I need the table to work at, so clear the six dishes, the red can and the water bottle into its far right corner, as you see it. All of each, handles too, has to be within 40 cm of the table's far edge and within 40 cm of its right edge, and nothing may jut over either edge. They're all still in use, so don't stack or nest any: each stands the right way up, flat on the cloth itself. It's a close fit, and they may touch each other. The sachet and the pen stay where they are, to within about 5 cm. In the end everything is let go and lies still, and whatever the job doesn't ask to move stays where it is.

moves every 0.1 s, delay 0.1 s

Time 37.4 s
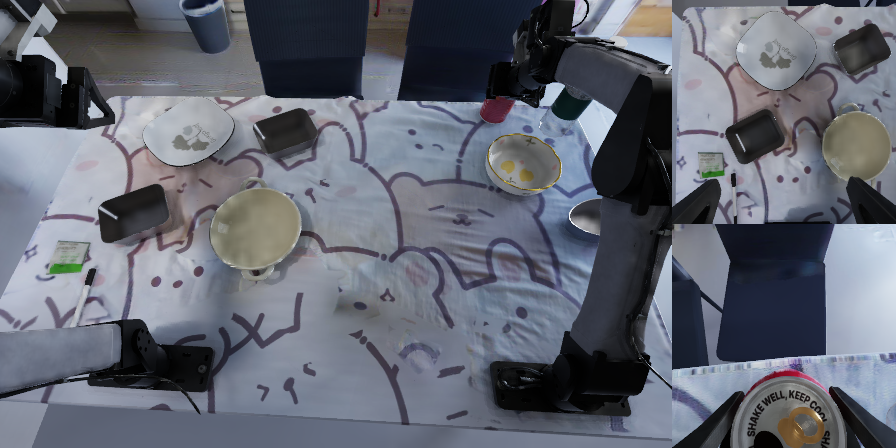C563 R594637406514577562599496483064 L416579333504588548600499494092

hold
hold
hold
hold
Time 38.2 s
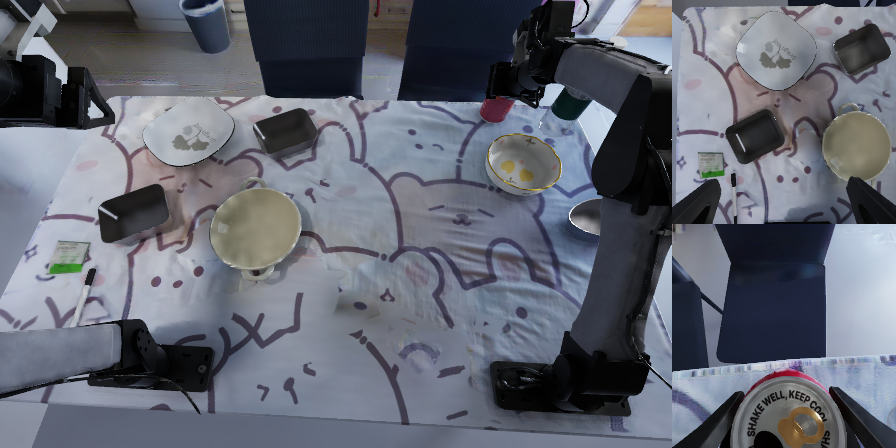C563 R594637406514577563599496484064 L416579333504588548600499494092

R500500499499500501519
hold
hold
hold
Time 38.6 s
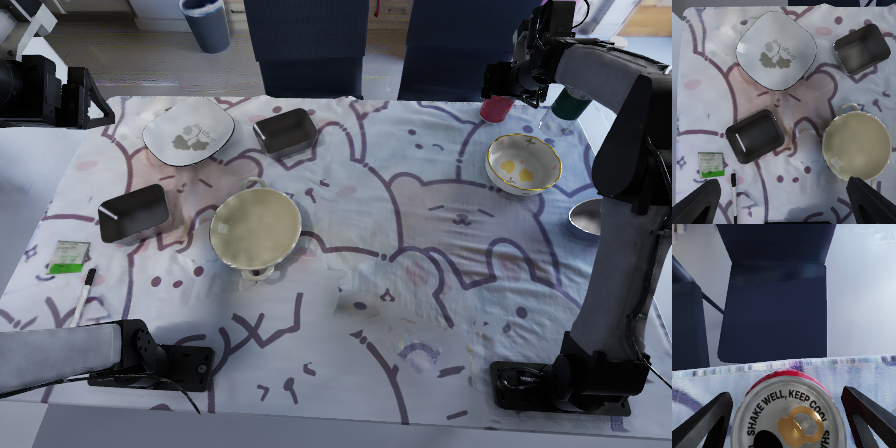C563 R594637406513577563599496484084 L416579333504588548600499494092

R500493497 L497500503500499499500
R499485494 L494500507500497498500
R498458490502500500500 L488502516500494495500
R496430488505500500500 L482504524500491492500
R494413483506499499500 L480515530501488486500
R492403481507498498500 L481524533502486481500
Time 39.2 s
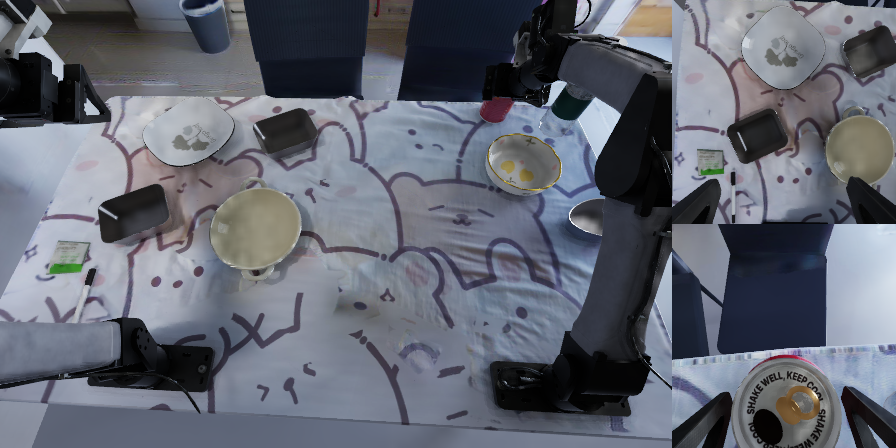C563 R594634403513579560599496484084 L412582336504589545600495501092

R488410469503495495500 L482539535503483474500
R484426456497492493500 L483552537502481468500
R480452437489487490500 L484558538502480463500
R474469425484483488500 L485556541504480461500
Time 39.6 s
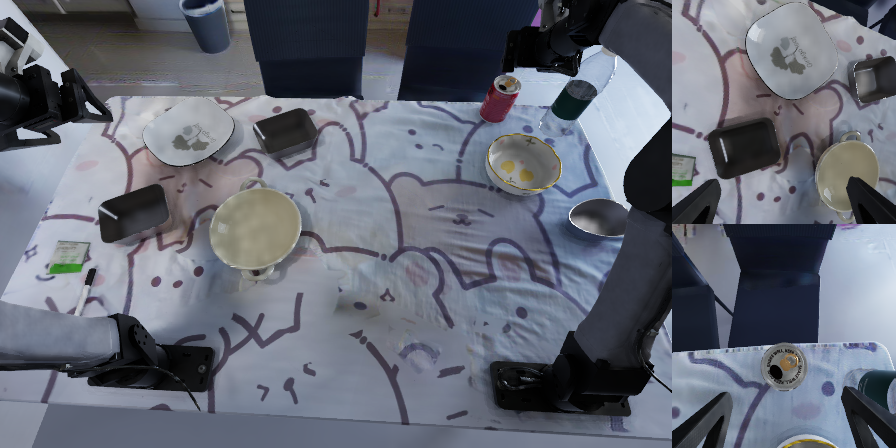C563 R592611396513577562599494488084 L404596344516589544594473521092

R471487418481480486500 L486553541506480461500
R472499417480478485500 L486551541507480462500
R476515424481477485500 L486545539507482466500
R479525430482477485500 L486541538507485469500
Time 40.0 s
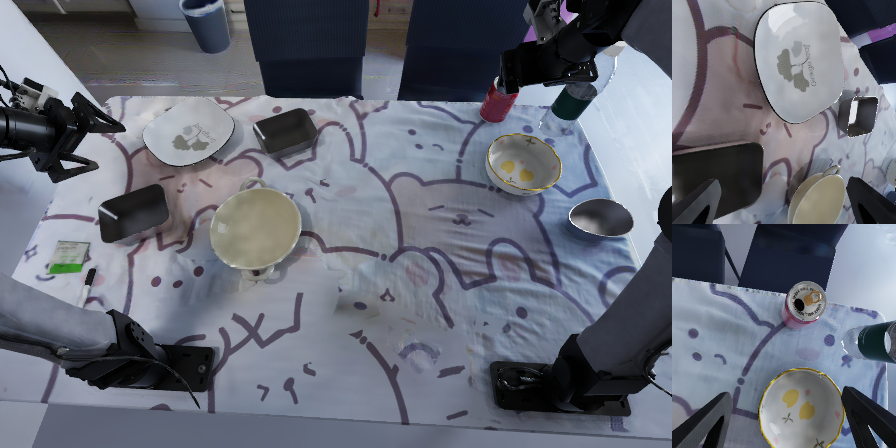C563 R583608375509586551598485509084 L396616353536580548571443542092

R484534444485479487500 L488534535507488474500
R487537456488481488500 L491530531506491478500
R492534469493485490500 L499524526505495484500
R494529479498487492500 L505519522505498488500
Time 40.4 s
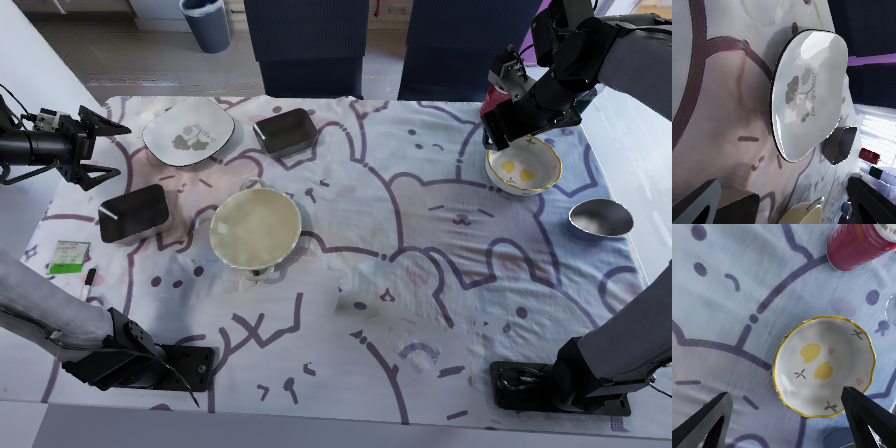C563 R577623357508594533593481533084 L391629363546570555550429549092

R496520492502491494500 L508512517504500491500
R498513500505494495500 L509509512503501493500
R499505506506496496500 L509507507502502494500
R500503506505498497500 L509505504501502495500
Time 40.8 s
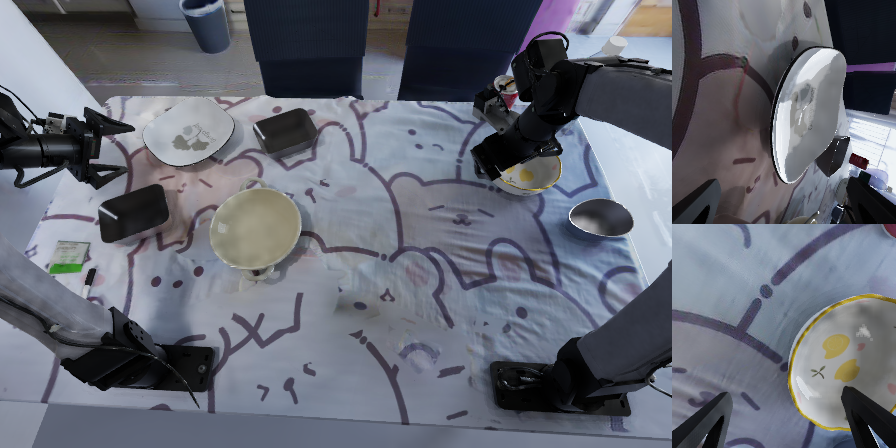C563 R576634352508596529589481541084 L390633367548566558546425548092

R500499504504498497500 L508504502501502495500
R500499502503499497500 L507504502500502495500
R500499499502499497500 L507504502500502495500
R500499498501499497500 L507504502500501495500
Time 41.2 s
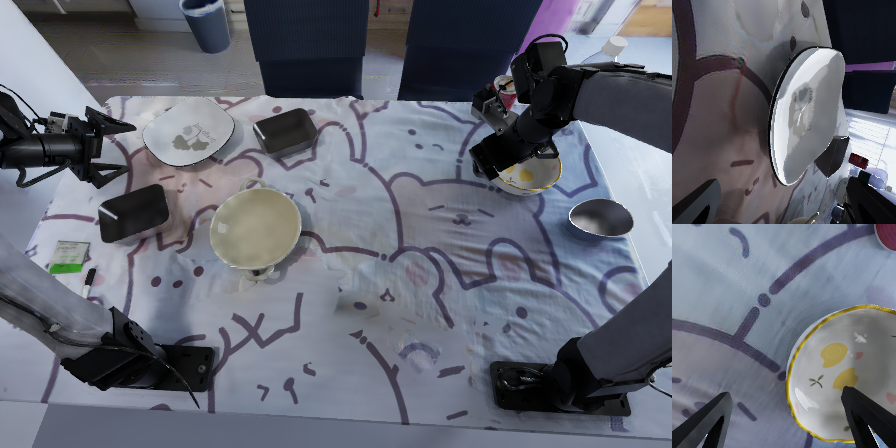C563 R576635354507594532589479541084 L391633367548566558546425548092

R500498498501499497500 L507503502501501495500
R500498498501499497500 L507502502501502496500
R500498498501499497500 L507503502501502496500
R500498497501499497500 L508503501501502496500
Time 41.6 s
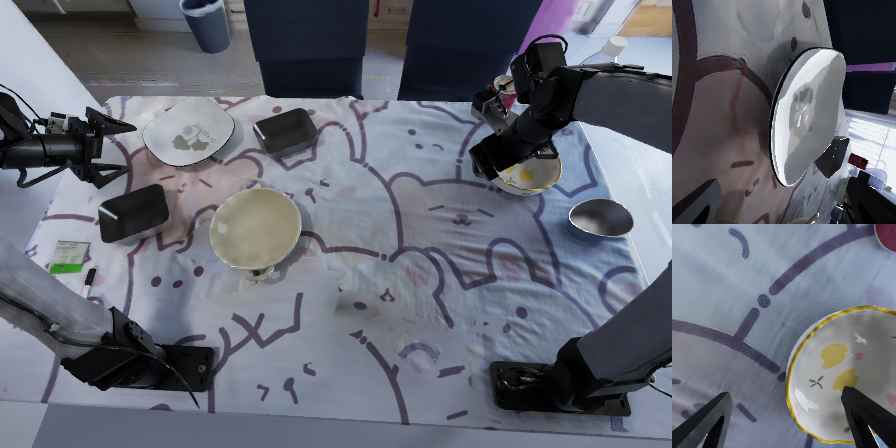C563 R576635354507594533589479541084 L391633368548566558545425548092

R500498497501499497500 L508503501501502496500
R500498497501499497500 L508503501501502495500
R500498497501499497500 L508503501500502495500
R500498497501499497500 L508503501500502495500
R500497498501499497500 L507503501500502496500
R500495499501499497500 L507503501500502496500
R500495499501499497500 L507503501500502496500
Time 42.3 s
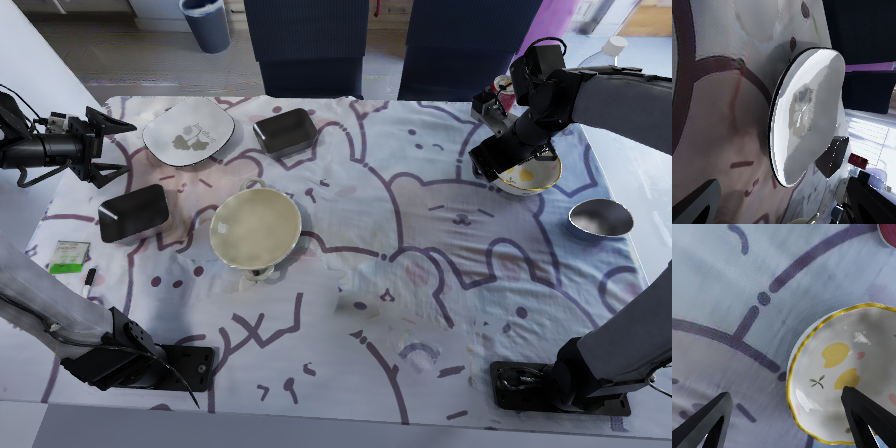C563 R577636354508594532589479541084 L391633368548565558545424547092

R499495499501499497500 L507503501500502496500
R499495499501499497500 L507503501500502496500
R499495499501499497500 L507503501500501496500
R499495499 L505501500500501497500
R499495499 L502500500
R499495499
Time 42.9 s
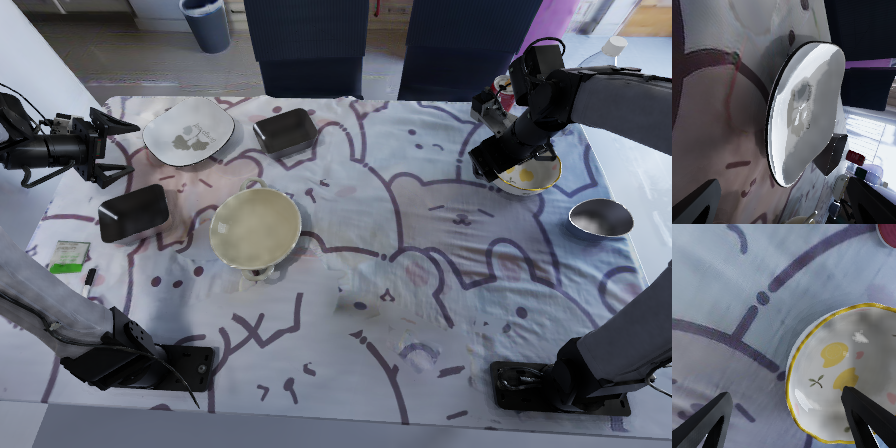C563 R576636354509594532588477541084 L392634368551564557544423547092

R500496499
R501496499
R501496499
R500496499
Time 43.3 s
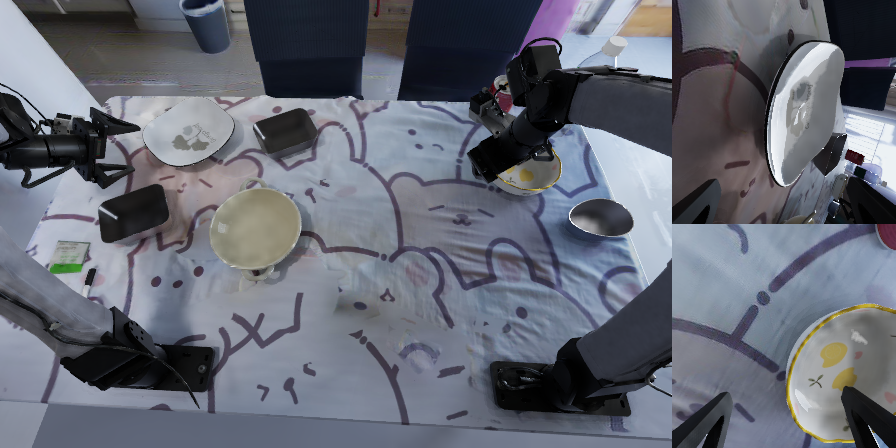C563 R576636354510594533588476542084 L393634368551564557544423547092

R500496499
R500496499
R500496499
R500496499501500501463 L500500500500500500460
R500497499501500501463 L500500500500500500460
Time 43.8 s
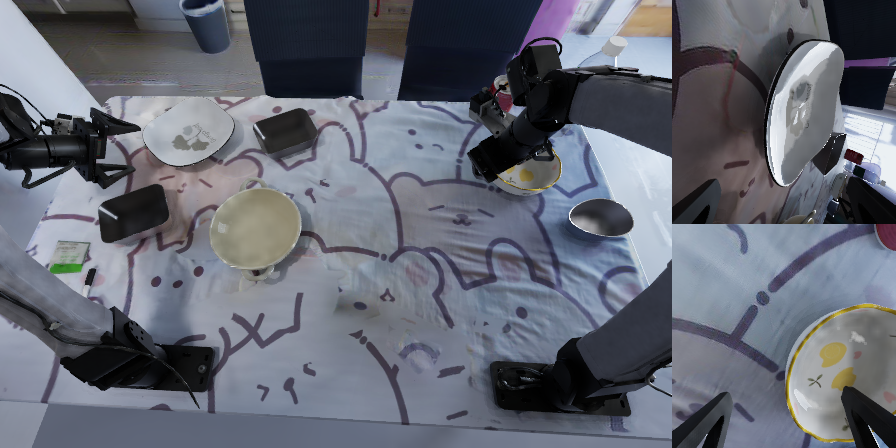C563 R576635354510594533588476542075 L393634368551564557543423547083

R500498499500500500481 L500500500500500500471
L500500499500500500490
R500502499 L500500499500500500495
R500501499
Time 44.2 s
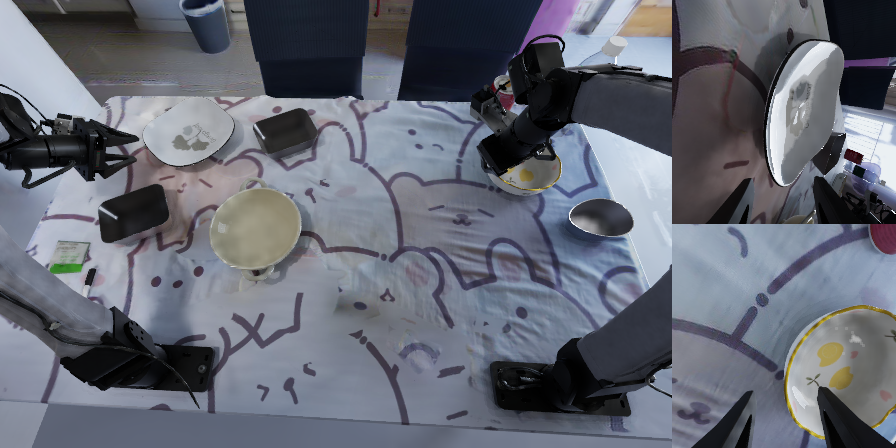C563 R576634354510594534588475542048 L393634368551564557543423547044

hold
R500501498
R501508501500500501500 L500504502501499500500
R502514504 L500508505502499501500
R504530503498501501500 L503516507501499502500
R506544502495501501500 L507522509
R505546501495501501500 L509525510499499502500
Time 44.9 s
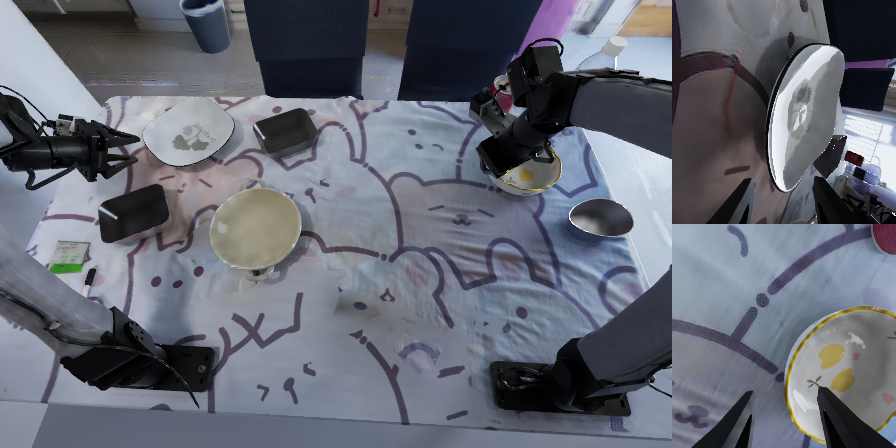C563 R576635354510593534587475542048 L392635369551563559543422546044

R506542500496501501500 L508525511499499503500
R506526502500501501500 L506521512499498503500
R505516506 L505519512499498503500
R504511506502501501500 L504515510499498503500
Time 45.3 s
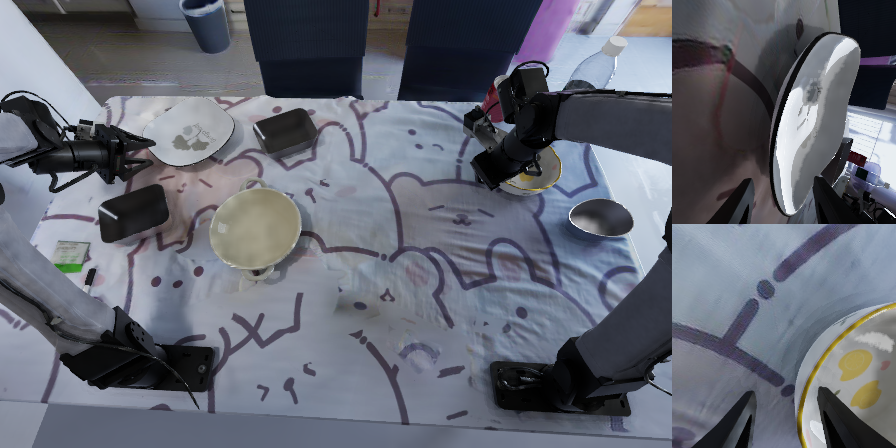C563 R577645353511594532587476543048 L397642372553563557543422546044

R504508504502501501500 L503514508500498502500
R504509502 L501511505500498502500
R504509501 L500510503
R504507502 L500508502
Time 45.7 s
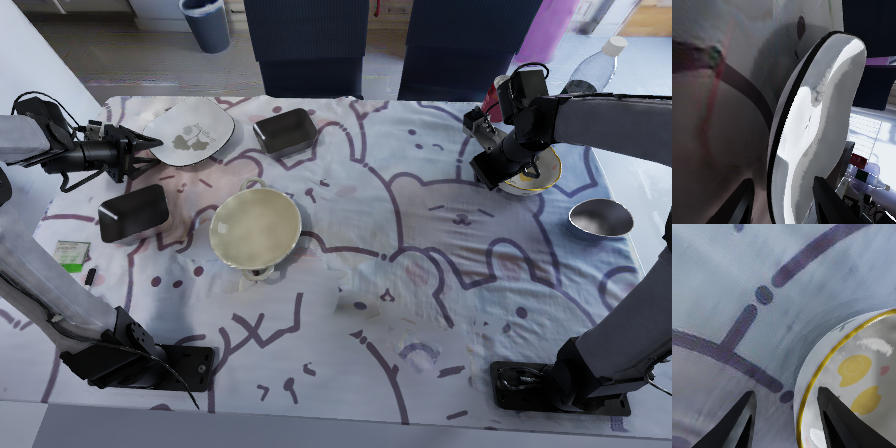C563 R577646354510594534587475543048 L399644374553562558542422546044

R504507502 L500507502
R505507501 L499507501
R504507501 L499507500
R504507501 L499507500
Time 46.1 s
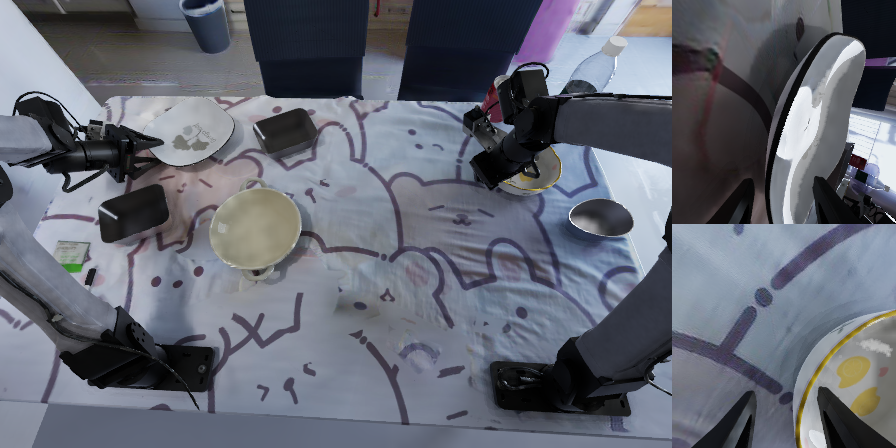C563 R577646354510593534587475543048 L399644374553562558542421545044

R505507501 L499507500
R505507501 L499507500
R504507501 L499507500
R504507501 L499507500
R504507501 L498506500
R504507501 L498505500
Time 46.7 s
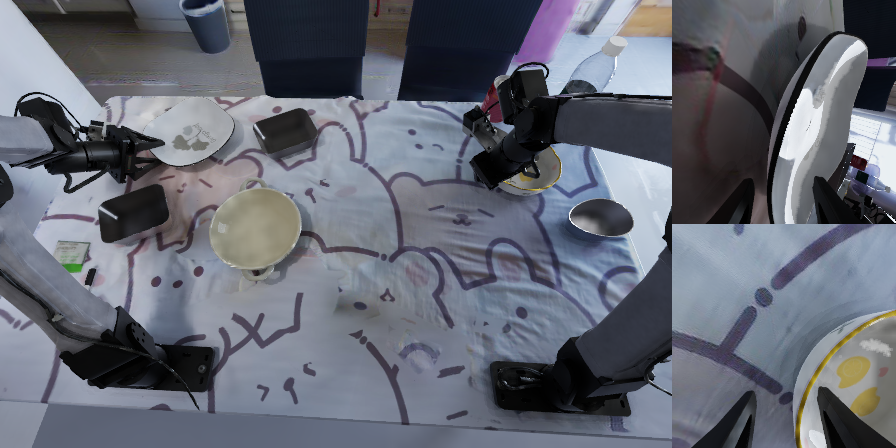C563 R577646354510593534587475543048 L400645374553562558542422546044

R504507501 L498503500
R504507500 L498502500
R503507500 L499501500
R501507499
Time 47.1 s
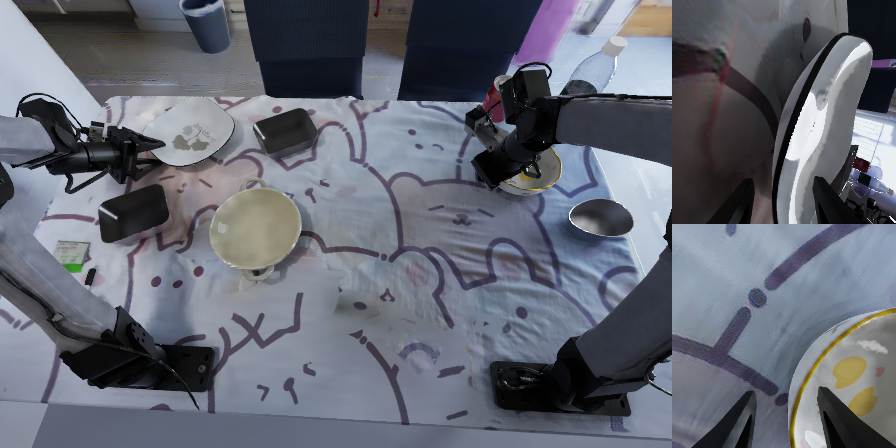C563 R578646355511593535587474542048 L399646374552563558542422546044

R499506499
R499506499
R499506498
R499506498
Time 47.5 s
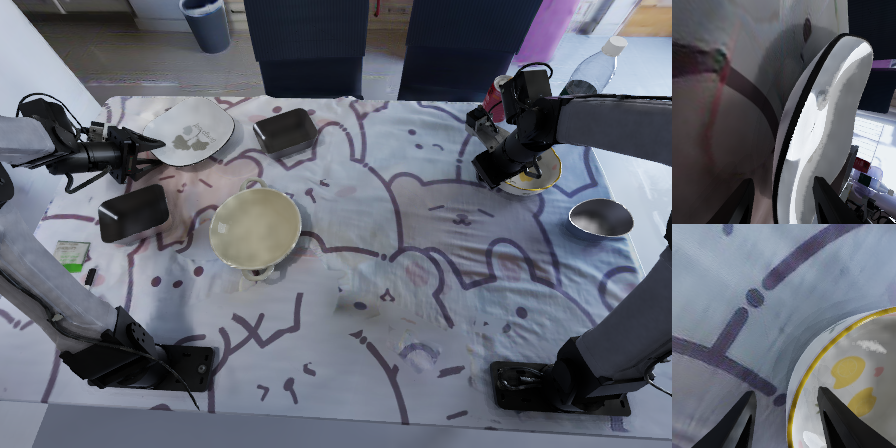C563 R578646355511593535587474542048 L399646374552563558543422546044

R499506498
R499506498
R499506498
R499506499
R499505499
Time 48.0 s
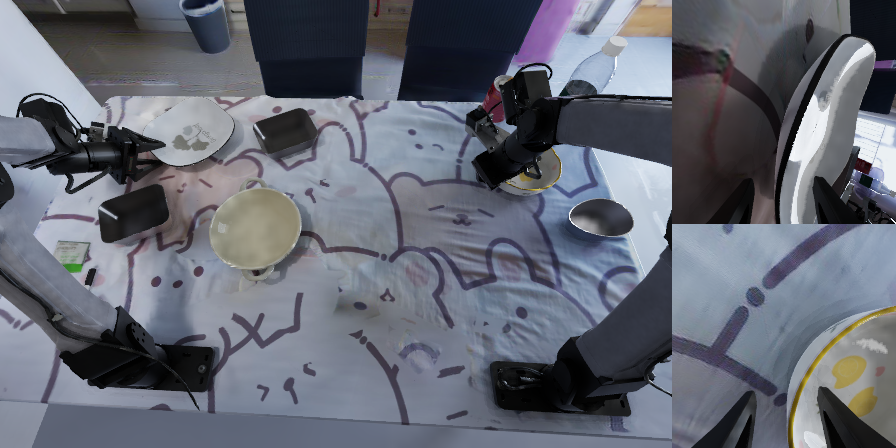C563 R578646355511593535587474542048 L399646374551563558543423547044

R499504499
R499502500
R499502500
R499502500499500501460
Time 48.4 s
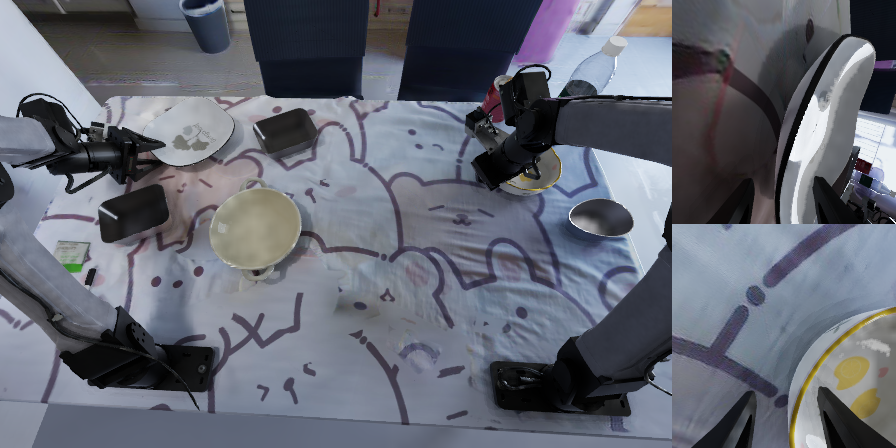C563 R578647355511593534587475542048 L399646374551563558543423547044

R499502500499500501460
R499502500499500501473
R499502499499499501494
R498502499499499501495
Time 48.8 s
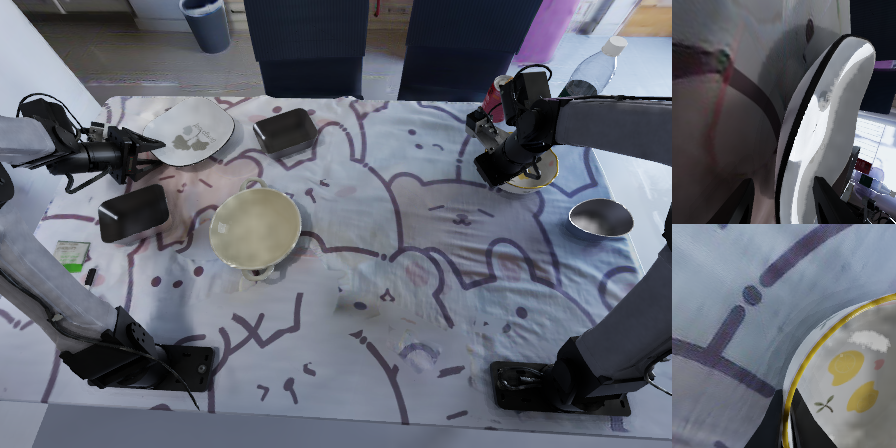C563 R578647355511593534587474542006 L399646374551563558543423547044

R499502499
R498502499
R499493500
R499484502501500501496
R499461503503500501496
R500438505506500501496
R497429501507501501496
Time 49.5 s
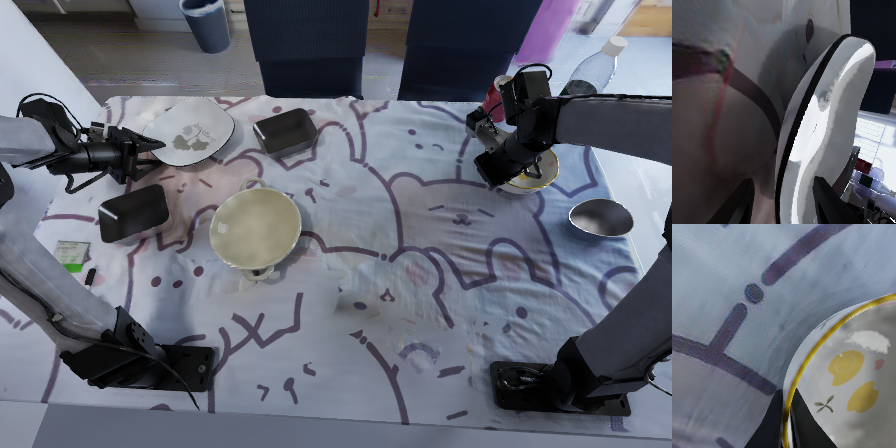C563 R578646354511594532587476542006 L399646374551563558543423547044

R495425498509503500496
R491434485508507500496
R489446473505511500496
R487466460502514499496
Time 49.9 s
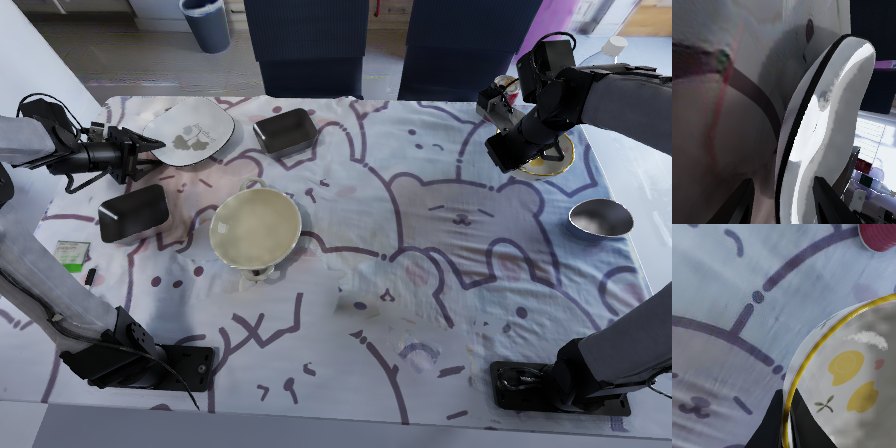C563 R578632353510593535588476540006 L399646374551563558543423547044

R488483453500516498496
R493494455500516497496
R496497462500515497496
R500497479504512497496
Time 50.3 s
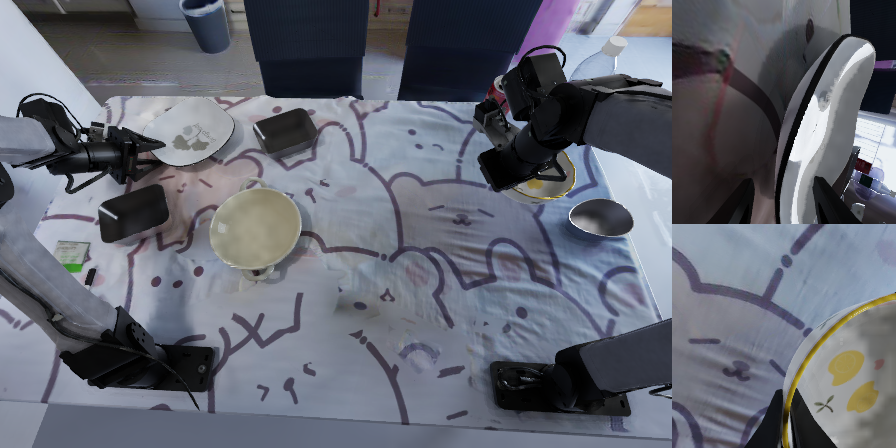C563 R571630338512595530593479531006 L399646374551563558543423547044

R502499491506510497496
R504499499506507496496
R503496507508505497496
R502490511509503497496
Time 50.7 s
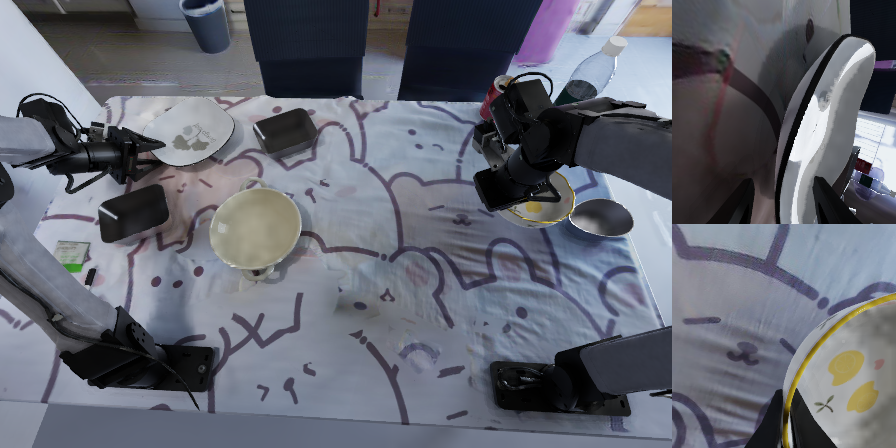C563 R570635332514596525595479524006 L399646374551563558543423547044

R502489511508502497496
R502488509507502496496
R502488508507502496496
R503488507507502496496
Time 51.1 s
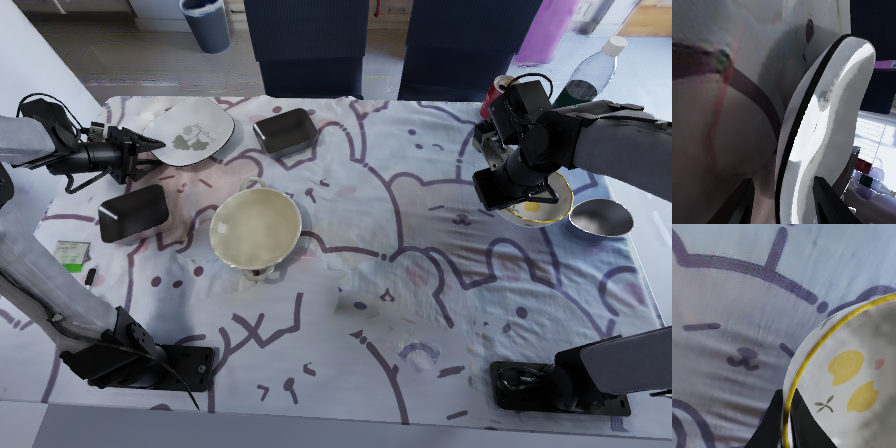C563 R570635333514595527595479523006 L399646374551563558543423547044

R503488507506502496496
R503488507506502496496
R503488507506501496496
R503488507506501496496
R503488507506501496496
R503488507506501496496
R503488507506501496496
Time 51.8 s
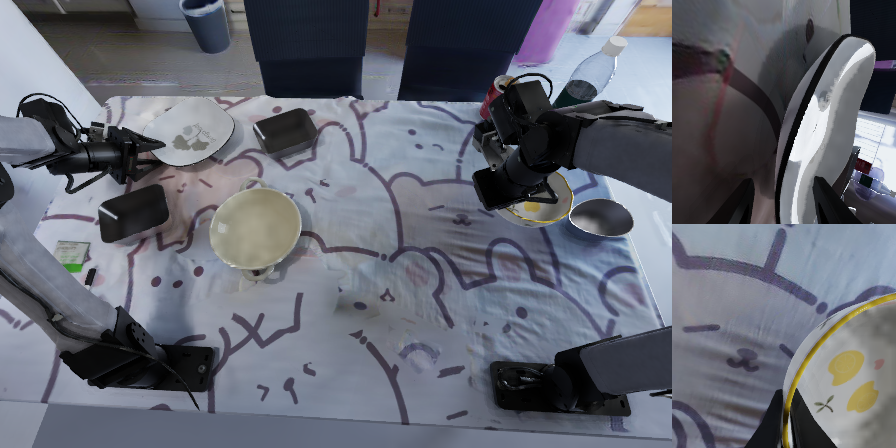C563 R570635333515595527595479522006 L399646374551563558543423547044

R502489506506501497496
R501489506505501498496
R501490505504501499496
R500491504504501500496
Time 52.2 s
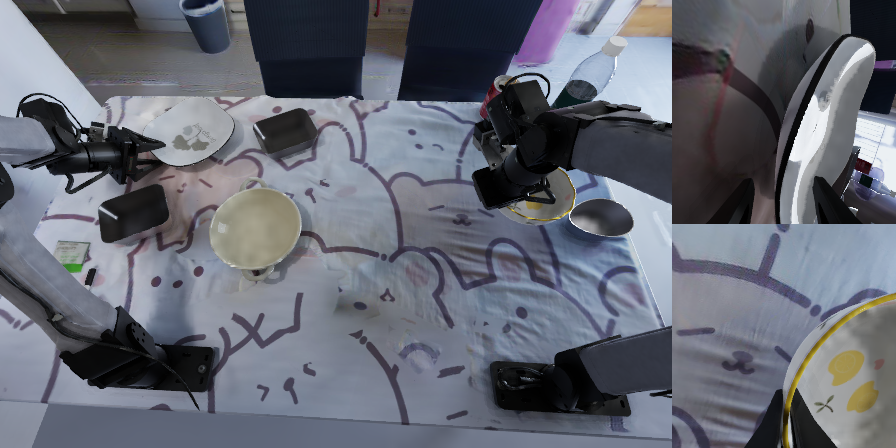C563 R571634334518594529595476522006 L399646374551563558543423547044

R500491504504501500496
R500491503503501500496
R499491503503500500496
R499491503503500500496
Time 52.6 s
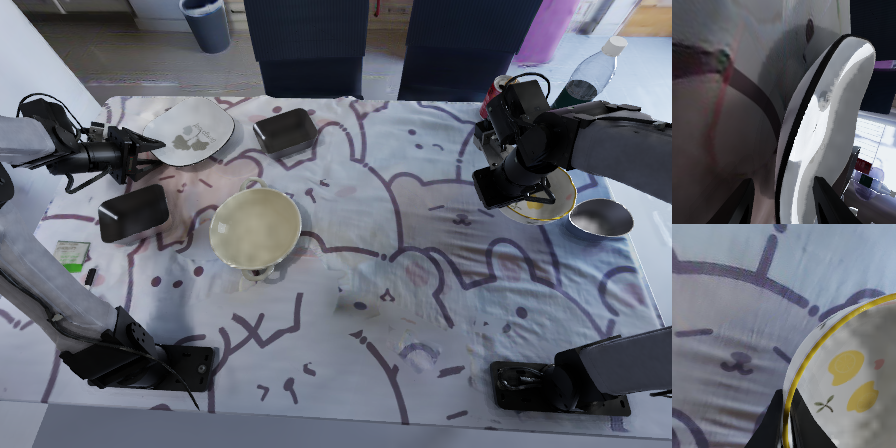C563 R571634334518594529595475521006 L399646374551563558543423547044

R499491503503500500496
R500491503503500500496
R500491503503500500496
R500491503503500501496
R500491503503500501496
R500498501503500501496
R500504499
R500513497
R500518495
R499517498
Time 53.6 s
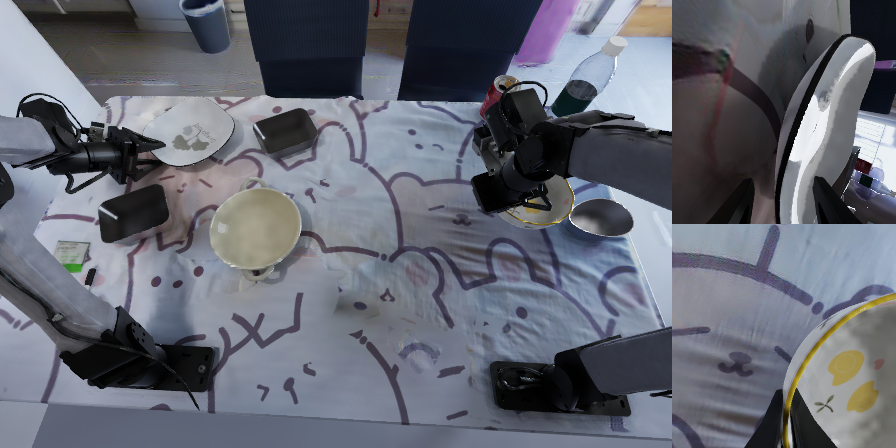C563 R571637333518594529594475521006 L399646374551563558543423547044

R498514503503500501496
R497511506503500501496
R497511506
R498513503
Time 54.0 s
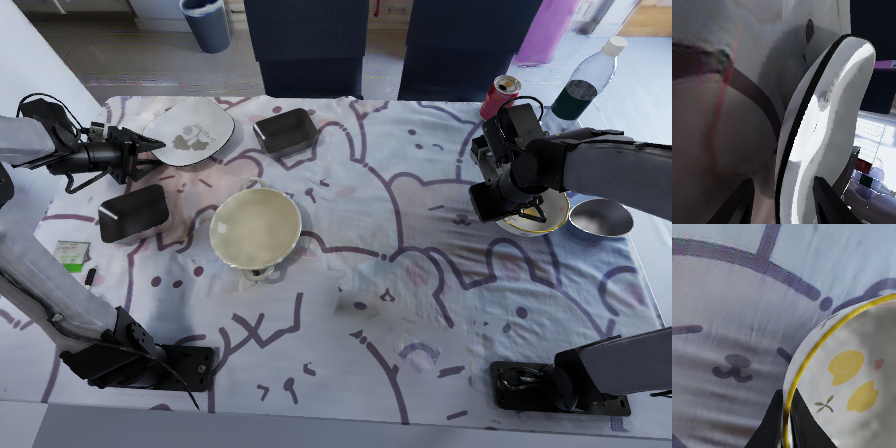C563 R571642332518593531595475521006 L399646374551563558543423547044

R499514500
R499512500
R499510500
R499508500
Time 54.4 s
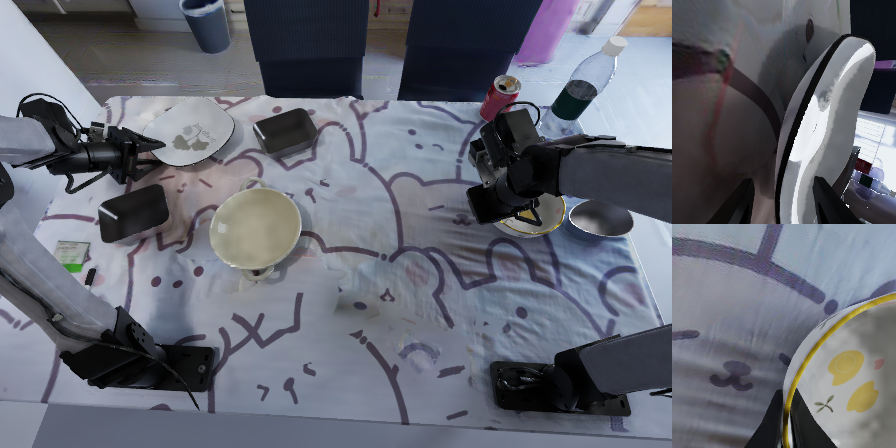C563 R571644333518593532595475520006 L399646374551563558543423547044

R499507500
R499507499
R499506499
R499506499
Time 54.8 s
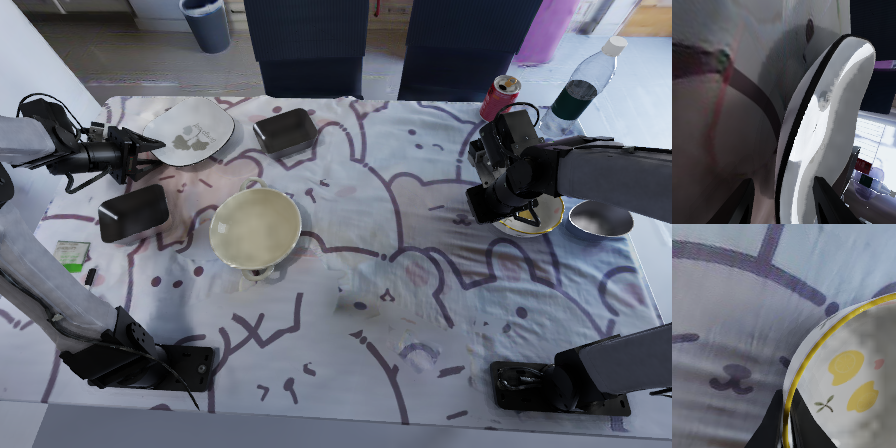C563 R571645333517593532595475520006 L399646374551563558543423547044

R500506498
R500506498
R500506498
R500506498
R500506498
R500505498
R499503499
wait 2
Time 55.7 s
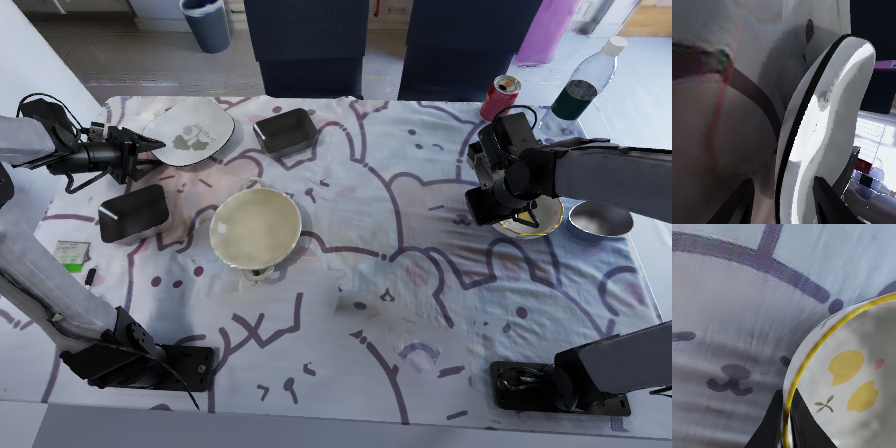C563 R571646332518593531595475521006 L399646374551563558543423547044

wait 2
R500500500500500500530 L499500500500500500460
R500500501500500500530 L500500500500500500460
R500500500500500501521 L500500500500500500479
R499501498
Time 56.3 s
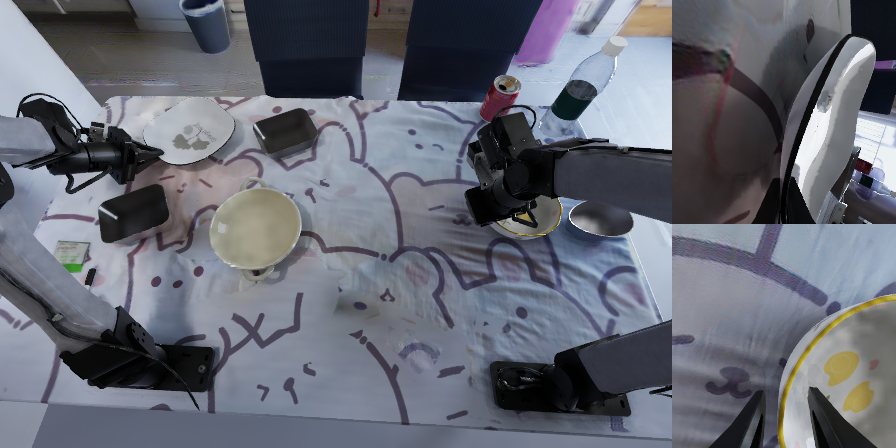C563 R571646333519593532594474520034 L399646374551564558543423547006

R499501497
R499502497
R498494497 L496482507505500502496
R497486497499499501500 L492465514509500504496
R496466496501498502500 L490433519515500507496
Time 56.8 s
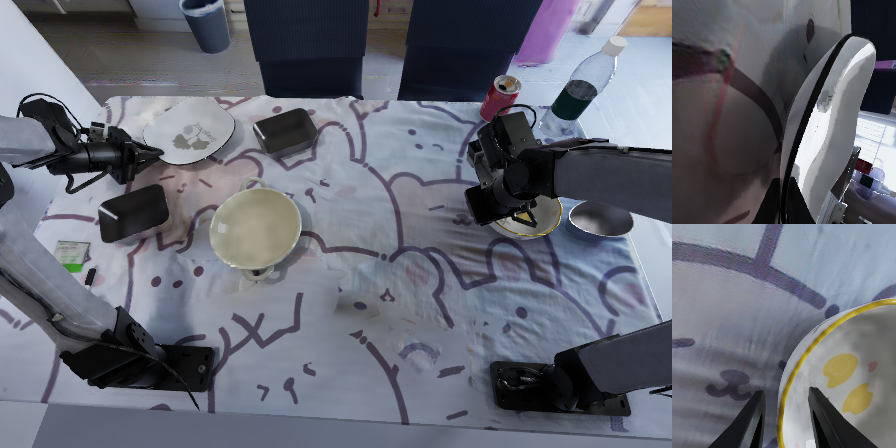C563 R571646334519593533594474520034 L399646374551564558543423547006

R494445496503498503500 L488402524521500510496
R495435493502498504500 L493386521521502508496
R496437487500498505500 L500381517520504505496
R508444478496500506500 L512396508515505502496
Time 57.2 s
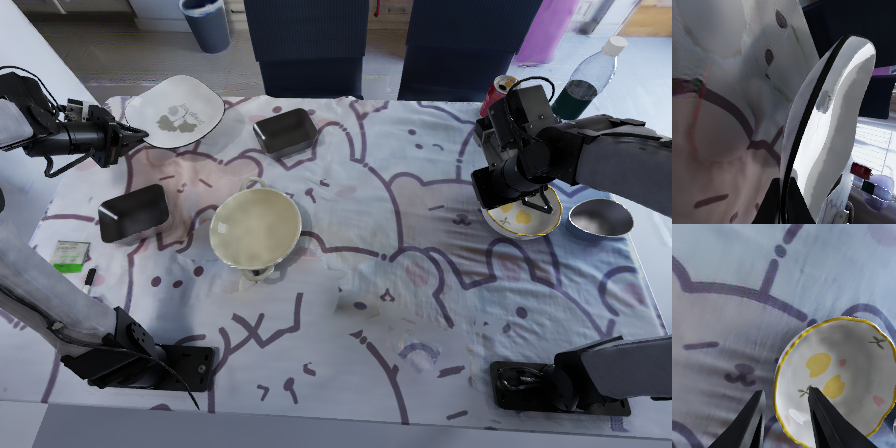C563 R570633336517590539595474519034 L397634376545564562548424544006

R519446470494503507500 L523415500509506499496
R524442468495503509500 L543434496506507496496
R525439469497503511500 L557442498506507495496
R519444471497501511500 L570446499508507495496
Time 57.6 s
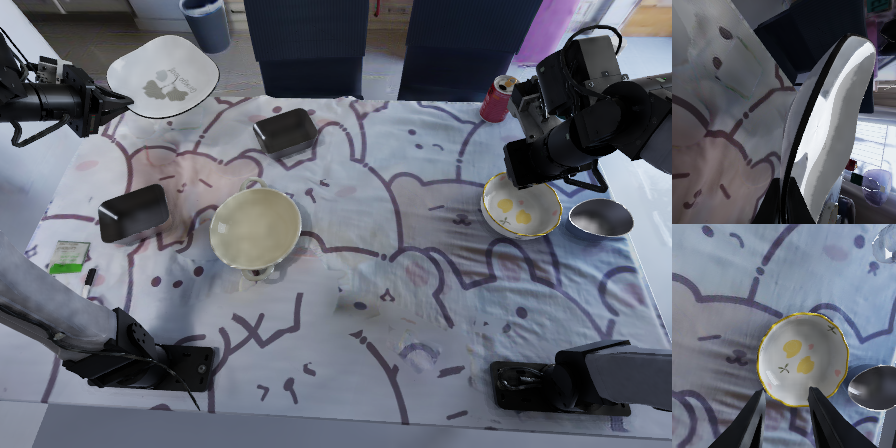C563 R576612333515589543597477512034 L403611377545561565551423537006

R514451472497499512500 L577449499509506495496
R509461475496498511500 L578455500509505494496
R507466476496497510500 L575458506511504494496
R503473480497496509500 L571458510513502494496
